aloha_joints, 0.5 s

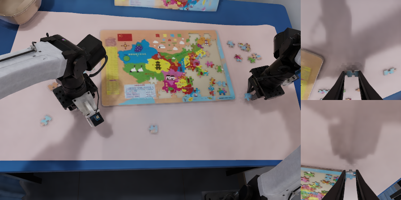R joints -17 110 77 -58 0 59, 330 -438 43, -1 1 -100, -97 -25 1, 25. L joints -36 119 86 -59 0 109, 304 116 25, -3 2 -100, -56 82 3, 32. Camera 15 0 700, 41 -13 -90, -5 -99 12
[-0.629, 2.078, 1.507, -1.038, 0.003, 1.905, 0.34, -0.292, 1.918, 1.346, -1.013, -0.004, 1.027, 0.26]

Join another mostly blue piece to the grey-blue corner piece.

[-0.789, 2.109, 1.698, -1.162, 0.004, 1.401, 0.28, -0.292, 1.918, 1.346, -1.013, -0.004, 1.027, 0.20]
